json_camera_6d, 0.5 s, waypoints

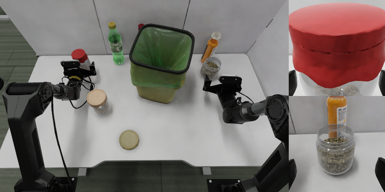R 329 -81 756, 4 -70 72, 100 3 -3, 99. L -313 -161 866, -2 -69 72, 100 -2 0, 99. Camera 722, -1 -50 -86
{"right": {"position": [0.329, -0.081, 0.756], "rotation": [0.005, -0.717, -0.697, 0.999, 0.031, -0.025], "gripper": 0.099}, "left": {"position": [-0.313, -0.161, 0.866], "rotation": [-0.013, -0.719, -0.695, 1.000, -0.021, 0.003], "gripper": 0.099}}

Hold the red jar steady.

{"right": {"position": [0.329, -0.081, 0.756], "rotation": [0.005, -0.718, -0.696, 0.999, 0.032, -0.025], "gripper": 0.099}, "left": {"position": [-0.312, -0.161, 0.866], "rotation": [-0.013, -0.722, -0.692, 1.000, -0.020, 0.002], "gripper": 0.058}}
